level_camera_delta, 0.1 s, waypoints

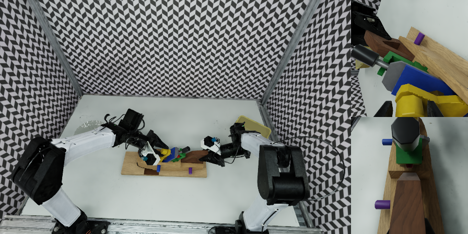R 120 720 387, -86 50 3, 4 1 100, 22. L -45 684 396, 82 57 -6, -54 72 -43, 38. Camera 817, 1 76 65, 100 -1 0

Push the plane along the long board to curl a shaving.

R500500500500500500478 L498498501468476503501
